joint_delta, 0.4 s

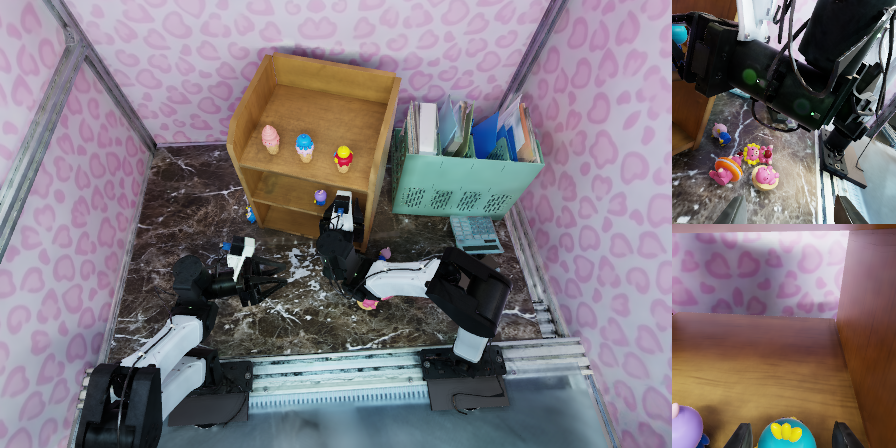R joints 57 103 51 44 69 6, 355 -45 212, 98 -20 -6, -20 -98 2, 42. L joints -8 61 10 48 75 -24, 185 115 199, 12 -99 -2, -88 -11 46, 47. Camera -110 2 972, 47 -2 -88, -6 -100 -1

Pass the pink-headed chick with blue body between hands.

R582435485375590570499 L500500500500500500501
